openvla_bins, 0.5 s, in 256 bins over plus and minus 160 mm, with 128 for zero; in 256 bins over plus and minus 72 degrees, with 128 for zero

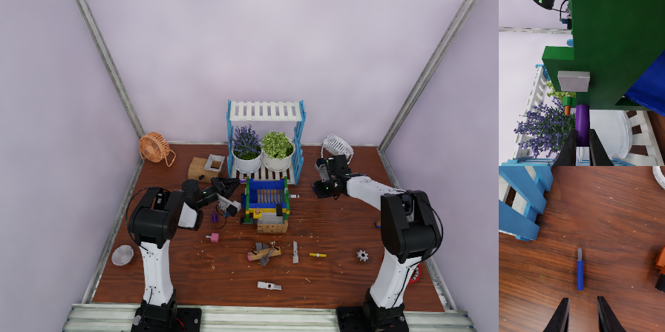R 286 94 1003, -13 17 98, 97 -20 16, 28. L -47 60 930, 85 -40 33, 1 65 76, 13. Camera 882, 0 -63 -77

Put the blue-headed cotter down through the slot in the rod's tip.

123 131 137 128 129 127 77 128 128 128 128 128 128 0
